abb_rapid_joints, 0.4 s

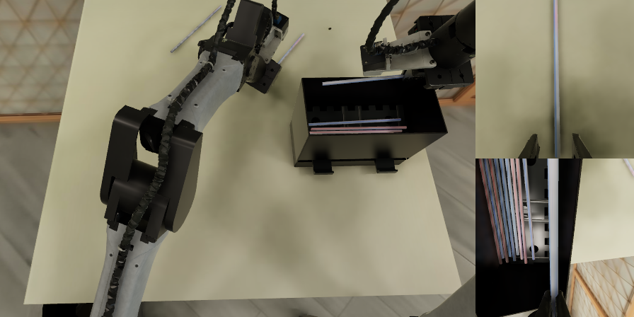R joints -5 112 116 -79 -3 -96, 419 -259 212, 25 3 -97, 97 3 25, 5. L joints -24 146 122 -30 9 12, 564 -52 35, 47 -39 -79, -63 -78 1, 30. Camera 101 44 654, 38 -4 -92, -5 -100 2
T_ROB_R: MoveAbsJ [-5.2,112.5,115.9,-79.5,-2.8,-96.4], vmax, fine, tool0;
T_ROB_R: g_MoveTo 5.4;
T_ROB_L: MoveAbsJ [-24.1,146.3,122.3,-29.5,9.1,11.6], vmax, fine, tool0;
T_ROB_L: g_MoveTo 30.4;

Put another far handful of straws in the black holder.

T_ROB_R: g_MoveTo 3.8;
T_ROB_L: MoveAbsJ [-24.0,146.0,122.8,-29.7,9.3,11.6], vmax, fine, tool0;
T_ROB_L: g_MoveTo 30.7;
